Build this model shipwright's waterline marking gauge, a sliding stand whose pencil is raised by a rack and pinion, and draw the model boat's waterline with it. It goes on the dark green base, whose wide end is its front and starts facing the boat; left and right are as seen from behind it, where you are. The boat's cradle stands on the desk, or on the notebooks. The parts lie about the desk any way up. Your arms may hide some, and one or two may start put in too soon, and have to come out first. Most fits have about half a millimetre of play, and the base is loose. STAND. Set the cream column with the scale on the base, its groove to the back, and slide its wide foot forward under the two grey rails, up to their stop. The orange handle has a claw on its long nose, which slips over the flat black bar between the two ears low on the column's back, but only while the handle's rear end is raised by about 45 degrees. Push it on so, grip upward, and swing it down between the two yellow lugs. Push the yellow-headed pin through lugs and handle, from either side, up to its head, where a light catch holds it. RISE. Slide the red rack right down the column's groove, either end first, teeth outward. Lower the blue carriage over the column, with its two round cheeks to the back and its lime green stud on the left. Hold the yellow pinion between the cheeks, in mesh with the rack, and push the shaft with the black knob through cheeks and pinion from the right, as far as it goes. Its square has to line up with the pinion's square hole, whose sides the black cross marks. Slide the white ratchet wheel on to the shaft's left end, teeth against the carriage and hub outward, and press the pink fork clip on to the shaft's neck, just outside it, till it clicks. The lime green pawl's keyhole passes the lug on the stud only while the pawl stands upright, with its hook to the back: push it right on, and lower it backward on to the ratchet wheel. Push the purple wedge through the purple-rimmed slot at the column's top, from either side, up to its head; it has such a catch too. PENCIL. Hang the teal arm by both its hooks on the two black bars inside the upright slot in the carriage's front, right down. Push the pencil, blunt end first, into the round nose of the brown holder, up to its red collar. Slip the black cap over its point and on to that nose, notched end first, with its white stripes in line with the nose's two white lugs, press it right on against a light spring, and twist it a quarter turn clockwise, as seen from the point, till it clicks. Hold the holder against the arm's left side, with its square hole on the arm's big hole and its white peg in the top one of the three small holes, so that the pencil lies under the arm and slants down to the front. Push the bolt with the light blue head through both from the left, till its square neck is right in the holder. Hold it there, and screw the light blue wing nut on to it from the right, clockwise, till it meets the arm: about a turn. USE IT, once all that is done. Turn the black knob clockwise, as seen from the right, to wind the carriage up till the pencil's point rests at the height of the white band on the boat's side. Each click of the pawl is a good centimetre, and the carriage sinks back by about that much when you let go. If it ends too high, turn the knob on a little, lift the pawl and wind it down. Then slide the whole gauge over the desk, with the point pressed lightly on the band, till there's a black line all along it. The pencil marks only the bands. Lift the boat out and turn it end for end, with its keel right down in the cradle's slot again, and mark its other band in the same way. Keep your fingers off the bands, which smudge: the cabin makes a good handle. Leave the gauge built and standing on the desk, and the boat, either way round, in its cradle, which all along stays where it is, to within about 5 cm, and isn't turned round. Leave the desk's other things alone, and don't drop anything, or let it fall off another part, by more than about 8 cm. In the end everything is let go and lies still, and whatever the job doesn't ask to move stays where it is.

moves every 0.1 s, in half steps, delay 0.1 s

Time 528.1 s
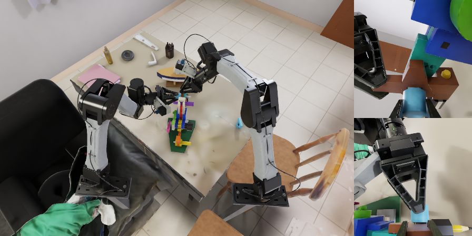C558 R500683394428569495514521597024 L498692393598507516498595470024

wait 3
R500498498503498496514
R500498498503498496514
R498496498502498498512
R492486499 L494500501
